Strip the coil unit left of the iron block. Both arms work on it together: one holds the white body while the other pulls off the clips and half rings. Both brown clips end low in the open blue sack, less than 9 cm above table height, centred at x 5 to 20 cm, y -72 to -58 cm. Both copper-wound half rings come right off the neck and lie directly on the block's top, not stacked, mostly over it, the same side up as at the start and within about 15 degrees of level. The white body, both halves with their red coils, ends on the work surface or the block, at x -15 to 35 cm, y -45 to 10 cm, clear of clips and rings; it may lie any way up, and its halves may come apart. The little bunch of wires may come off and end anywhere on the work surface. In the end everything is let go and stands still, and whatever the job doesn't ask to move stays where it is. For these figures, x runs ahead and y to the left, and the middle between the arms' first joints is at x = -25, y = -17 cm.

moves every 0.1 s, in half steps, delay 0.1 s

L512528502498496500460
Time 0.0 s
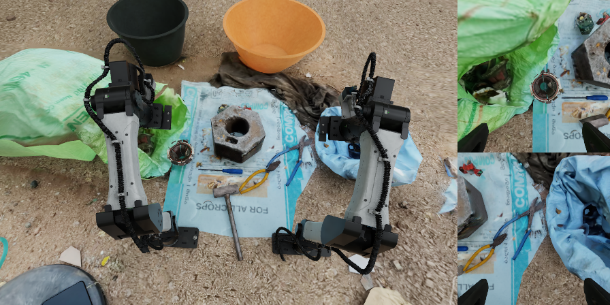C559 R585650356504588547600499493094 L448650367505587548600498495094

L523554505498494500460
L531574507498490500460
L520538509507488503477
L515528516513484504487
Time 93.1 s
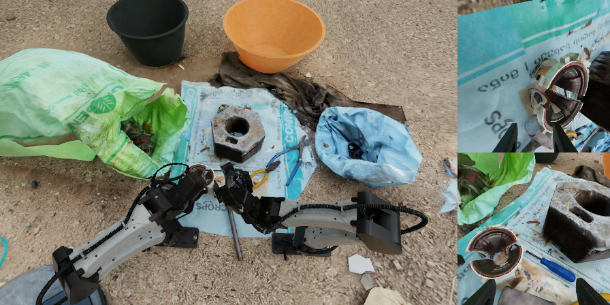C559 R502691339460542581587491548079 L473705332512583555530444577035

R447472471504472526500 L519480521513500490500
R449474471504472524500 L519480521513500490500
R451474471504472524500 L517482520511500492500
R451476469502472524500 L512486514509500495500
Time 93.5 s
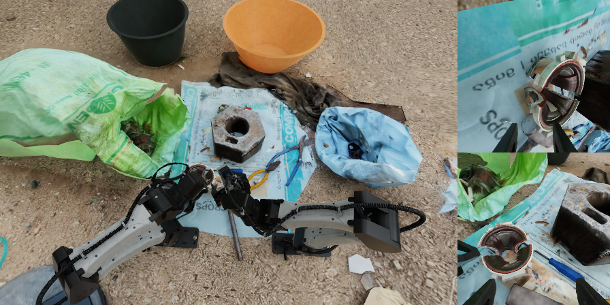C559 R500692338455541579585491552079 L475704333513581557529442576035

R455474472502474524500 L507490509506500497500
R458470476502478524500 L507492507
R463468479502480524500 L505494505
R465468479502482524500 L505494505
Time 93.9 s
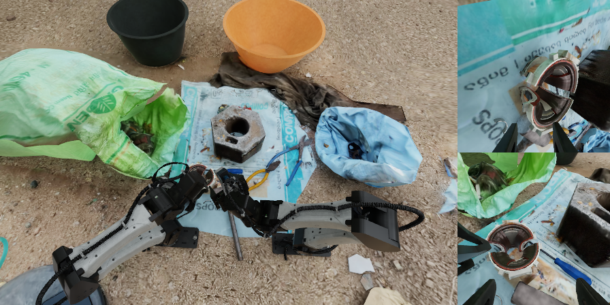C559 R498693336452541577582491556079 L475703334514580559528440575035

R465466481502484524500 L505494505
R467468481502484524500 L505494505
R467468483502484524500 L505494505
R469466482502484524500 L505494503
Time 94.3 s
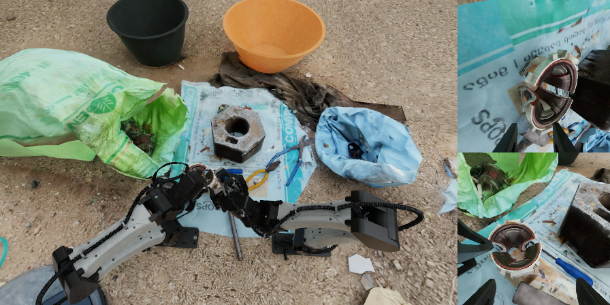C559 R498693336451541577582491556079 L475703334514580559528440575035

R469468482502484524500 L505494503
R469468482502484524500 L505496503
R469468482502484524500 L505496503
R469468482502484524500 L505496503
R469468482501484522500 L503496504
R469468482501484522500 L503496504
R469468482501484522500 L502496502
R469468482501484522500 L502496502
R469468482501484522500 L502496502
R469468482501484522500 L502496502
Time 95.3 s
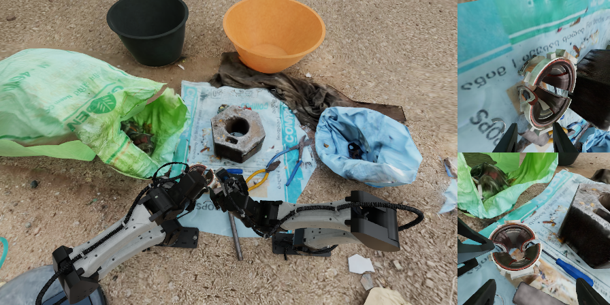C559 R498693336451541577582492557079 L476703334515579559528439574035

R471468484501486522500 L502496502
R476468489501490522500 L502496502
R483466494503494520500 L502496502
R486468498503496518500 L502496502
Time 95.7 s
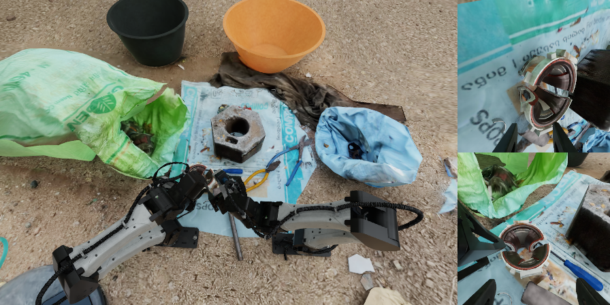C559 R496693334446540574579494561079 L476703334514579559528440575035

R488470500502498516500 L502496502
R490470499502498516500 L502496502
R490470499502498516500 L502496502
R490470499502498516500 L502496502
R503470504502498516500 L503510506504500497500
R513470506502498516500 L503522510506500497500
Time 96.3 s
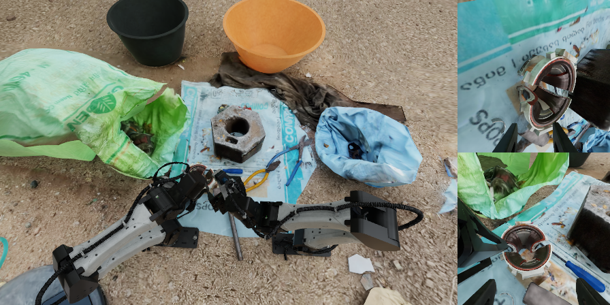C559 R495693334445540573579495562079 L476703335515579559528439574035

R515470506502498514500 L503528510
R518474510504500512500 L501530510
R518480511501500510500 L504522512506502497500
R522488511501500508500 L502520512
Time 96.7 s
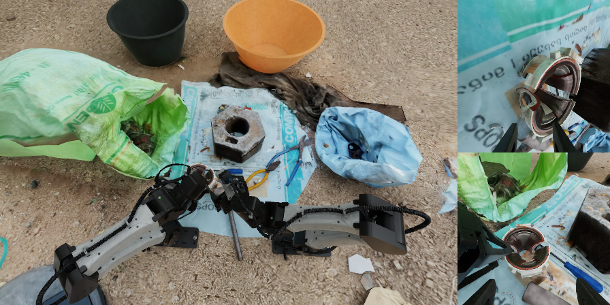C559 R497691334443537573578497563079 L477706336516578561527438573035

R518486510501500508500 L501520510
R511486506 L503518510
R505488505 L505520509
R503490506 L503524508
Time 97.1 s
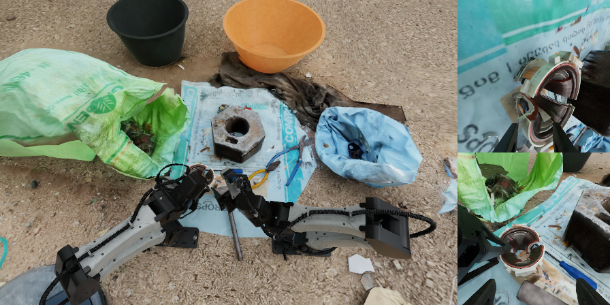C559 R500690334442536573578498563079 L477707338515576563526435572035

R503492506 L505522505496506501500
R503490506 L506518501496506501500
R505490505 L508514497496508499500
R505490505 L505514493496506499500
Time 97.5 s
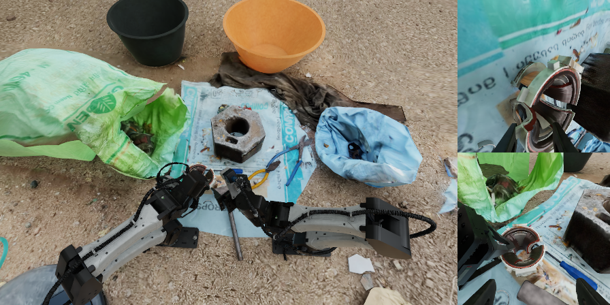C559 R500690334442536573578498563079 L477709340515576564526435571035

R505490505 L503514493496506499500
R503490506 L503516491496506499500
R503490506 L503516491496506499500
R503492504 L503514491496506499500
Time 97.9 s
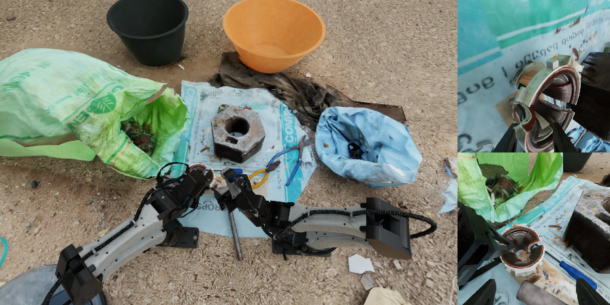C559 R500690335442536573578498563079 L477709340515576563526435571035

R503492504 L503512493496506499500
R503492504 L503512493496506499500
R501492504 L503512493496506499500
R501492504 L503512493496504499500
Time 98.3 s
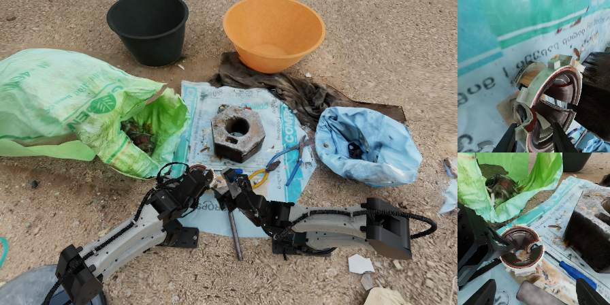C559 R500690335442536573578498563079 L477709340515576563527435571035

R501492504 L503512493496504499500
R501492504 L503512493496504499500
R501492504 L503512493496504499500
R501492504 L503512493496504499500
R501492504 L503512493496504499500
R500492502 L503510493
R500494500 L501508494
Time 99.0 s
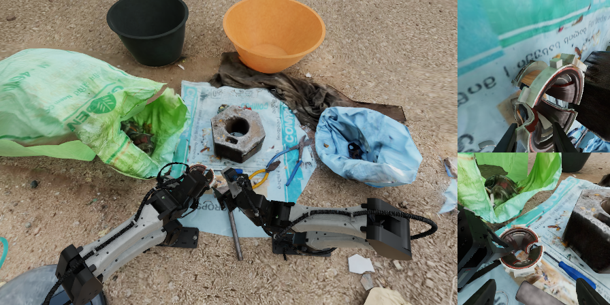C559 R500690335442536573578499563079 L477710339516576563527436572035

R500494500 L502504498
R498496500 L500502498
R498496500
R498496500
R498496500
R498496500
R498496500
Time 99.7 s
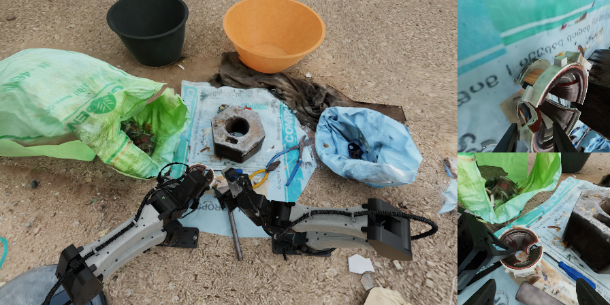C559 R500690335442536573578499563079 L478710339516577562527436572035

R498496500 L500502498500502500465
R498496500 L500500500500500500465
R498496500 L500500500500500500486
R498496500 L498502498500500500487
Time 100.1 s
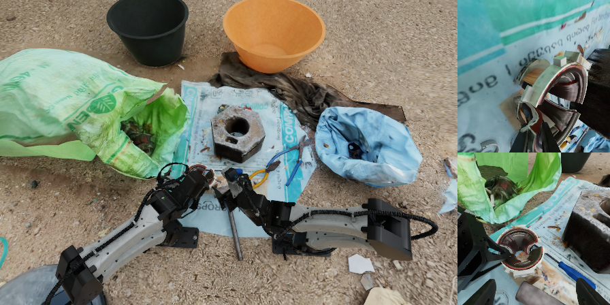C559 R500690335442536573578499563079 L478710339517577562527436572014

R498496500 L498502498500500500488
R498496500 L498502498500500500488
R498496500
hold
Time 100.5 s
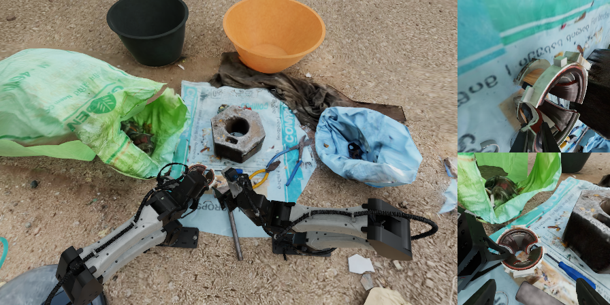C559 R500690335442536573578499563079 L478710339517576562527436572014

hold
hold
hold
hold
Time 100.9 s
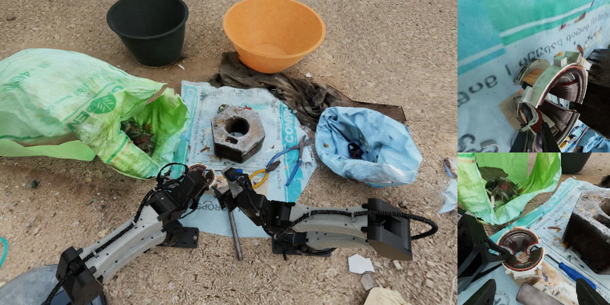C559 R500689335442535573578500563079 L478710339517576562527435571014

hold
L499486496497502494490
L501472494496504486490
L503456491495506479490
L507442491494508475490
L514424496499518478490
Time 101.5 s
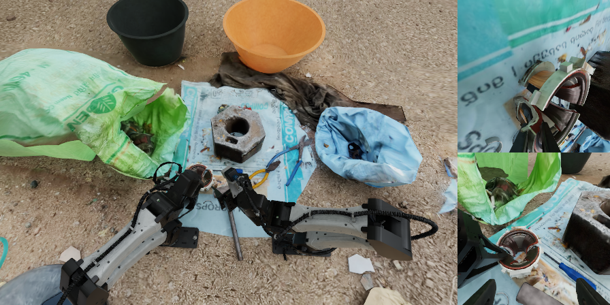C559 R500689335442535573578500563079 L475709337521578559522438575014

L520414501503526481490
L521410505506536487490
L519412507508540489490
L515422508509540491490
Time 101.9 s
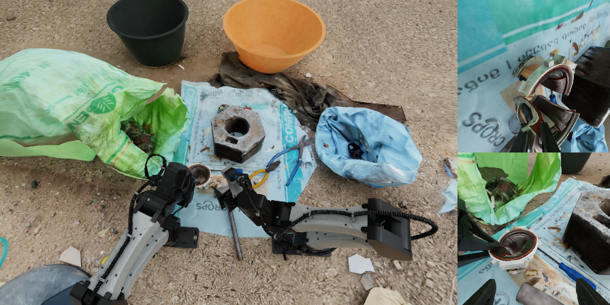C559 R500689335442535573578500563079 L474702337528578556523438575014

L517430508509542493490
L515438508509544493490
L514442510511542492490
R479504497504510501500 L510444513511540492490
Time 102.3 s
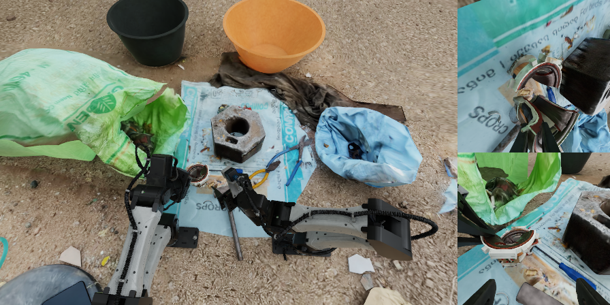C559 R500689335442535573578500563079 L471696338535579550532440573014

R458506492509520505500 L510446515513542492490
R446508492513528506500 L508446515513540492490
R447490500514532514500 L510448515515536490490
R459466510517534522500 L514452512515532490490
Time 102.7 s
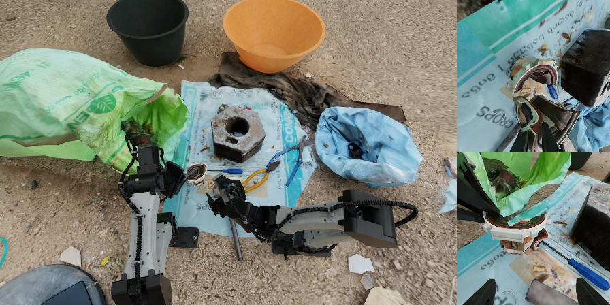C559 R493696332446536576580493560079 L468694340541580544541440569014

R476456514513530522500 L518456510515526490490
R481466511511526519500 L519460507513518490490
R485478508510524513500 L519462507511512490490
R481488505509520509500 L517462508509508491490
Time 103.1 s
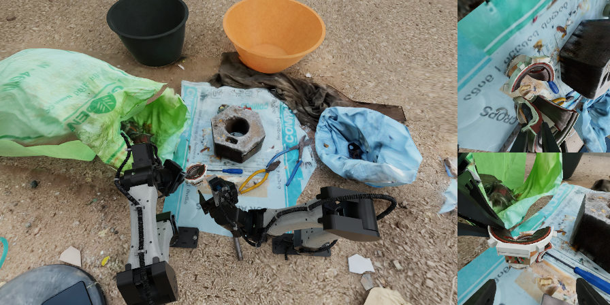C559 R489692332451528583586497551079 L468693340544579542547439564014

R482492503507518507500 L516462510509506491490
R484488502507518507500 L516464510509506491490
R484488502507518509500 L516464510509506491490
R484492500507518507500 L516466510509506491490
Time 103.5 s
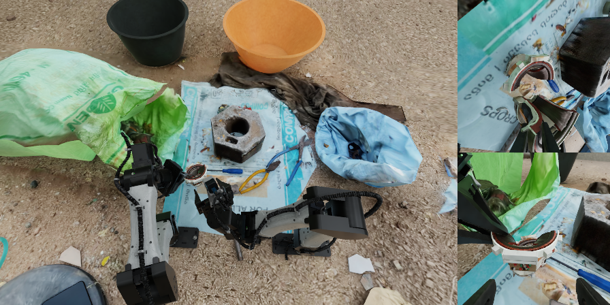C559 R486692332455525586588498547079 L468692340544579542547439564014

R490496501507514505500 L516466510508504489490
R496494503505512503500 L516464510508504489490
R498492502504510501500 L516464510508504489490
R498494502502508502500 L516466510508504489490
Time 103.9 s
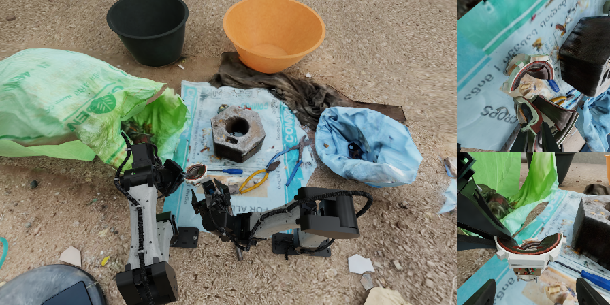C559 R485692332457523588590499544079 L469692340545579542548439563014

R498494500502508502500 L514466510509504491490
R498496500502506500500 L514466510509504491490
R498498500502506500500 L514466510507504491490
R498496500502506500500 L514466510506504489490
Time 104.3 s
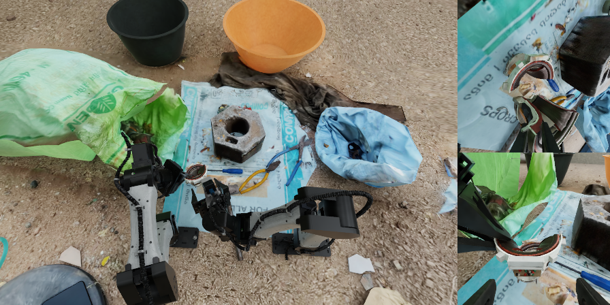C559 R485692332457522588590499544079 L469692340545579542548439563014

R498498500502506500500 L514466510507504491490
R498496500502506500500 L514466510509504491490
R498496500502506500500 L514464512509504491490
R498496500502506500500 L516464512509504491490
R498498500502506500500 L514466512509504491490
R498498500502506500500 L514464512509504491490
R500500500502506498500 L514464512509502491490
R500502500502506498500 L516464510509504491490
R500502500501504496500 L514466512509504491490
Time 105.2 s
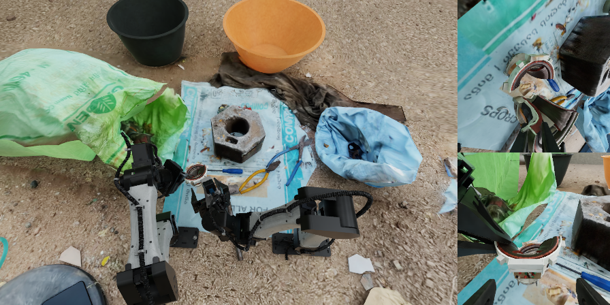C559 R484691333458521588590500543079 L469692339545579542548439563014

R500504500501504496500 L514466512506502489490
R500506500501504496500 L514466512506504489490
R500506500501504496500 L514464512509504491490
R500506498501504496500 L514464512509504491490
R500506498501504496500 L516464510509504491490
R500504500501504496500 L516464510509504491490
R500506500501504496500 L514464510509504491490
R500506500501504496500 L514466510508502489490
R497508505504502497500 L514466512509504491490
R494510511506500501500 L516466512509504491490
R492512515507496503500 L516466510506504489490
